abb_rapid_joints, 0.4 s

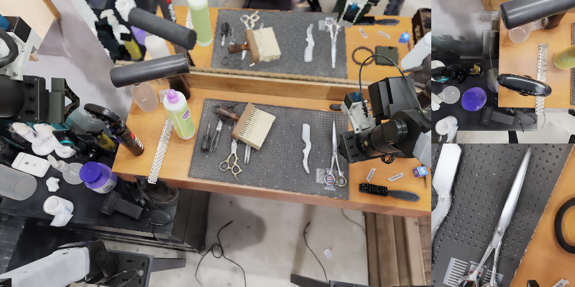R joints 11 95 63 -44 -3 -8, 335 -238 83, 24 9 -97, 33 -95 -1, 38. L joints 13 76 98 -84 5 11, 270 355 323, 49 2 -87, 1 -100 -1, 92. Camera 55 5 714, 38 12 -92, 13 -99 -7
T_ROB_R: MoveAbsJ [10.8,94.6,63.2,-44.0,-2.6,-7.8], vmax, fine, tool0;
T_ROB_R: g_MoveTo 37.9;
T_ROB_L: MoveAbsJ [12.6,75.7,98.2,-83.8,5.1,10.6], vmax, fine, tool0;
T_ROB_L: g_MoveTo 92.2;

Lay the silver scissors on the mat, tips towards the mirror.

T_ROB_R: MoveAbsJ [15.7,98.2,66.2,-44.3,4.0,16.2], vmax, fine, tool0;
T_ROB_R: g_MoveTo 38.5;
